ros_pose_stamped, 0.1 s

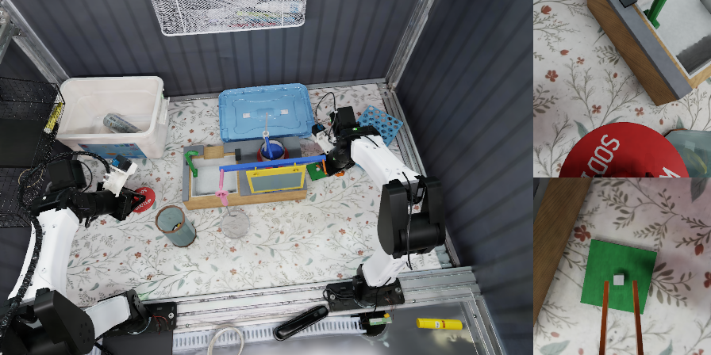R 364 -263 84, 27 11 -96, 41 -91 1, 30. L 289 278 153, 43 -45 -78, -56 -81 16, 22. Camera -91 -49 923, 46 -3 -89, -10 -99 -2
right_pose: {position: {x: 0.3638, y: -0.2626, z: 0.0841}, orientation: {x: -0.968, y: -0.207, z: -0.143, w: 0.025}}
right_gripper: {position: 0.0305}
left_pose: {position: {x: 0.2894, y: 0.2777, z: 0.1531}, orientation: {x: 0.908, y: -0.257, z: 0.287, w: 0.167}}
left_gripper: {position: 0.0217}

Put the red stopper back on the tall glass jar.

right_pose: {position: {x: 0.3638, y: -0.2625, z: 0.0840}, orientation: {x: -0.967, y: -0.207, z: -0.143, w: 0.025}}
left_pose: {position: {x: 0.2521, y: 0.2586, z: 0.1901}, orientation: {x: 0.913, y: -0.235, z: 0.291, w: 0.162}}
left_gripper: {position: 0.0159}
